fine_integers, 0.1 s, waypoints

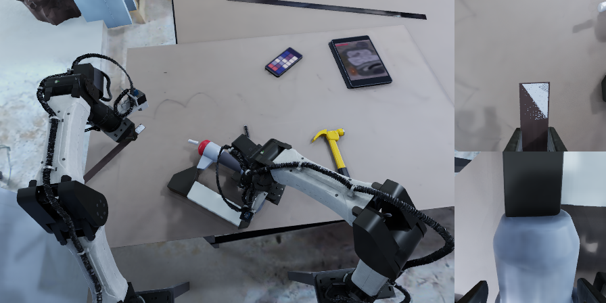R 275 -78 58, -2 -2 -100, 53 85 -2, 76. L 461 290 144, 8 -21 -97, -70 -71 10, 21. Camera 80 26 791, 42 -2 -91, -10 -100 -2
27511,-7819,5759,-8691,-30050,345,7588,46075,29006,14374,27489,-11166,2272,2106

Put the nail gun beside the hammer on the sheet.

27603,-7742,4986,-8847,-30113,95,7690,46039,29018,14329,27500,-11331,2310,0
